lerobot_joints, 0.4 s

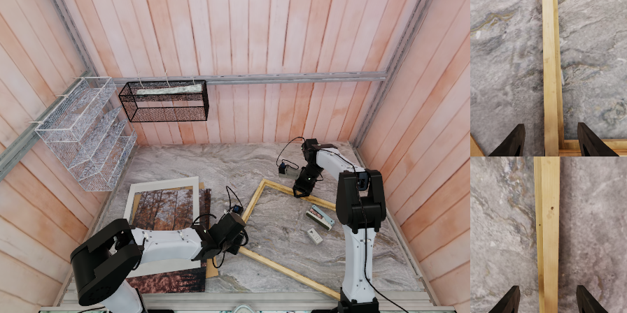R joints 4 127 103 -60 -10 -59, 447 -239 32, 8 19 -98, 90 -44 -2, 53. L joints -54 94 45 -8 -17 -23, 257 28 31, 53 -26 -81, -45 -90 -1, 50. Camera -123 -7 828, 70 3 -72, 1 -100 -3
{"right_j1.pos": 4.0, "right_j2.pos": 127.2, "right_j3.pos": 102.6, "right_j4.pos": -59.7, "right_j5.pos": -10.2, "right_j6.pos": -58.6, "right_grip.pos": 59, "left_j1.pos": -54.0, "left_j2.pos": 94.0, "left_j3.pos": 45.3, "left_j4.pos": -8.0, "left_j5.pos": -16.6, "left_j6.pos": -22.8, "left_grip.pos": 56}

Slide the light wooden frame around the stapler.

{"right_j1.pos": 4.0, "right_j2.pos": 128.3, "right_j3.pos": 100.7, "right_j4.pos": -56.4, "right_j5.pos": -10.0, "right_j6.pos": -58.8, "right_grip.pos": 58, "left_j1.pos": -54.0, "left_j2.pos": 96.8, "left_j3.pos": 43.6, "left_j4.pos": -3.3, "left_j5.pos": -16.7, "left_j6.pos": -22.7, "left_grip.pos": 55}
